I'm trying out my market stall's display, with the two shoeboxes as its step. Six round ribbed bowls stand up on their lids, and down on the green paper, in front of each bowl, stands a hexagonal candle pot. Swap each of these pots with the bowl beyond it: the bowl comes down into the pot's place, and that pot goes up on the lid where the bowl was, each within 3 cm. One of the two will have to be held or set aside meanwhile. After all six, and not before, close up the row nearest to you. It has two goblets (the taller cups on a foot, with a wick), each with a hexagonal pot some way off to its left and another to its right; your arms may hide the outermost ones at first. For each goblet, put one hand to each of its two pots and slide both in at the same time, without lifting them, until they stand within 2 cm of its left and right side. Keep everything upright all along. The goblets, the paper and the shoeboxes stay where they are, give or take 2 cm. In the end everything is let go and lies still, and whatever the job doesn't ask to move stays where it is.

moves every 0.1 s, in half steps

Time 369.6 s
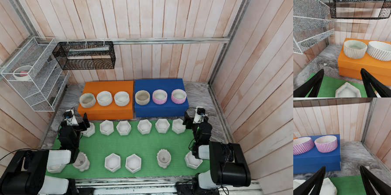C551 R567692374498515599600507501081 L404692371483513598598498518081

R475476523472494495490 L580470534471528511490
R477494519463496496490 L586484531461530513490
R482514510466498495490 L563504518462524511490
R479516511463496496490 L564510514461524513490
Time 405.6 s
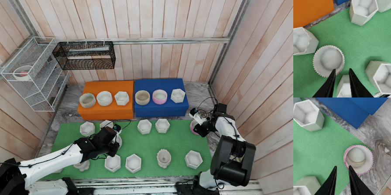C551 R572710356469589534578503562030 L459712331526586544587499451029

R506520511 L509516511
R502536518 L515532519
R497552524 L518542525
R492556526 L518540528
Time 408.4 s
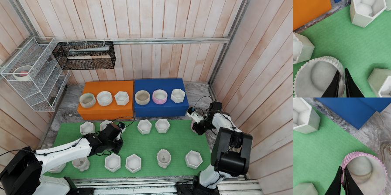C551 R570715360468590530578507562009 L462716336524588541587500450011

R500438508508500500500 L506436508507498496500
R500454506508500500500 L506452508507498496500
R500464508508498500500 L507462510507498496500
R500468508511498500500 L507464512508498494500
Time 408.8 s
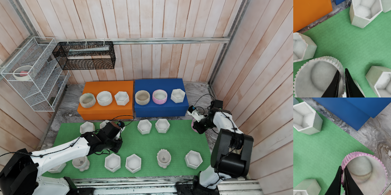C551 R570711359468590529579508561009 L462713336523588541587500450011

R502466513513498498500 L509462514510498493500
R503466514513498498500 L510460515510498493500
R503468514513500498500 L510464515510498493500
R502478513508500500500 L507472512507498496500
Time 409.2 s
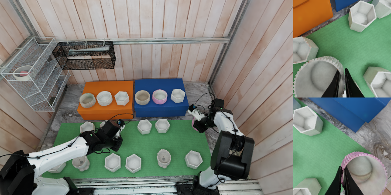C551 R570708360469590532579505561009 L463709337525587543587499450011

R500490506 L503488506
R499498504
hold
hold
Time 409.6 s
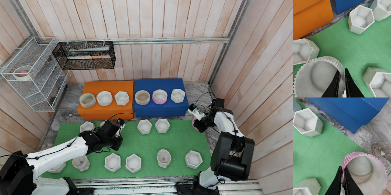C551 R570707360469589533579504561009 L463708337525586544587500450011

hold
hold
hold
hold
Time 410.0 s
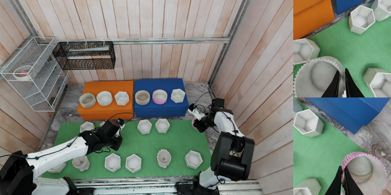C551 R570707360469589533579505562009 L463708338525586544587500451011

hold
R496490502 L504492507
R492478500500498500500 L508484515500504500500
R480454501 L516468529500506500500
R470436497500496500500 L524462539499510501500
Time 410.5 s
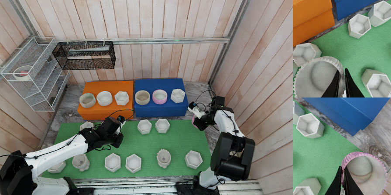C551 R569703362468589534578504563009 L465703341526585546587500451011

R457412493499494501500 L530454553496514502500
R451396487497494500500 L533448558494518503500
R446414485494494500500 L534448557493518504500
R440444479492494500500 L533454550493520504500
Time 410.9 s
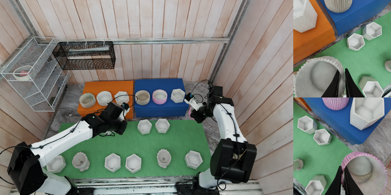C551 R561686365466587536574502567009 L471691353529583547585500448011

R451478473487498499500 L524476530490518505500
R445496476489498498500 L516496521489516506500
R437500485493496496500 L513506515489516506500
R443498490497496494500 L512512514490514505500
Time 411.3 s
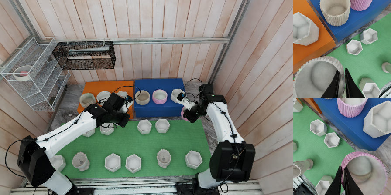C551 R550685362463588529570506571009 L474686359530584545583501444011

R452510496 L512528511492512503500
R465524500501502493500 L509546508493510502500
R479552502503502494500 L509574505493508502500
R493580499501504493500 L507594504496508502500
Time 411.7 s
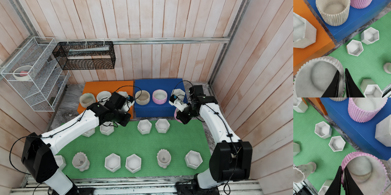C551 R543688362462588527568507573009 L475688360530585543582501442011

R504568501503506494500 L504588501497508500500
R507568507505504494500 L506590503497506500500
R505570513508502494500 L510584507501506496500
R505584510505502494500 L512588508501506496500
